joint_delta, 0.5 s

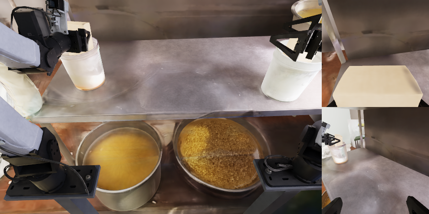R joints -34 53 32 -7 -79 -29, 267 -284 251, 69 72 -8, 72 -69 1, 91. L joints 5 80 32 39 14 4, 421 311 197, 97 -15 -17, -16 -99 -5, 76. Camera -210 40 471, 70 0 -71, -3 -100 -2

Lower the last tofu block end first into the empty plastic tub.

R500500500500500500501 L501519465594515459496
